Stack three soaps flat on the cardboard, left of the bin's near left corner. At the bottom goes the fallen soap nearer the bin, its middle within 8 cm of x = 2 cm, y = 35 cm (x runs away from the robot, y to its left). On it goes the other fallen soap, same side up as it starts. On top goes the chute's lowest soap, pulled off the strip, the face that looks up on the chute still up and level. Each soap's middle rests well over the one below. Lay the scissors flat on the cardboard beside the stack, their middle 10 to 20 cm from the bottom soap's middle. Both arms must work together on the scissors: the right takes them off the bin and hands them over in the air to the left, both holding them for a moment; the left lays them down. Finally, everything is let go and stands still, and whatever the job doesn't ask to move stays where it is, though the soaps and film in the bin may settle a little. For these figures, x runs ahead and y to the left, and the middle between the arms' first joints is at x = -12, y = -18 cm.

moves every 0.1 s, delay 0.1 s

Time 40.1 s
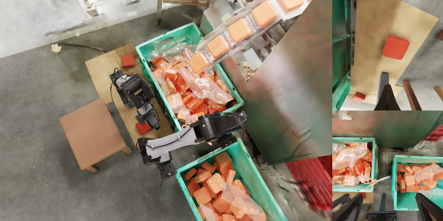C573 R562751306543588522548499412092 L467866347491599507431499427000

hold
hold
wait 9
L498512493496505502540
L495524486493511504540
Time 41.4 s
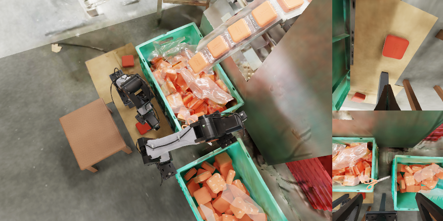C573 R562751306543588522548499412092 L466866347490599506431498428008

L494538485490514505540
L496544484487514505540
L502540481485513502540
L507534479484510500526
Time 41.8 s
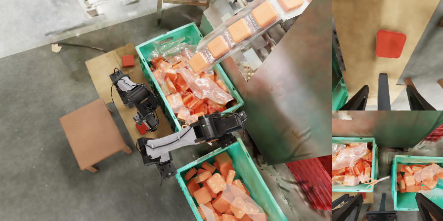C573 R562751306543588522548499412092 L461875348481598505424489436074

L509529480485508499510
L508526483487507499500
L506522486489506499500
L505519488491505499500
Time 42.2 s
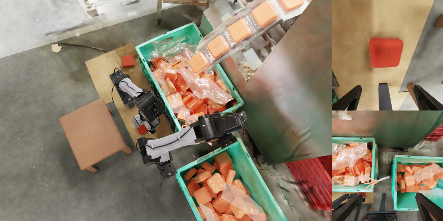C573 R562751306543588522548499412092 L461883346479598497420481444091

L505517490492504499500
L504516491493503499500
L503516493494503499500
L503515493494502499500
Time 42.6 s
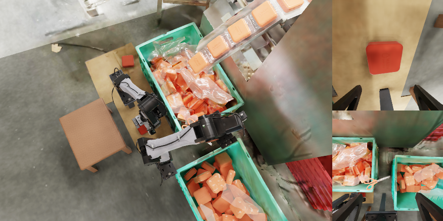C573 R562751306543588522548499412092 L461887345478597493418478448091

L503514493494502500500
L504511493495501499500
L503509494496501499500
L503507494497500499500
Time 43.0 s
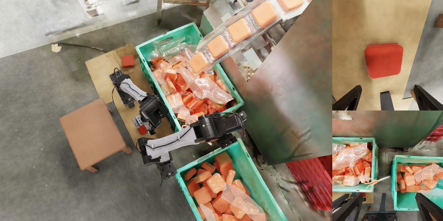C573 R562751306543588522548499412092 L462889344478597491417477450091

L502507495497500499500
L501507495
L501507496
L501506496
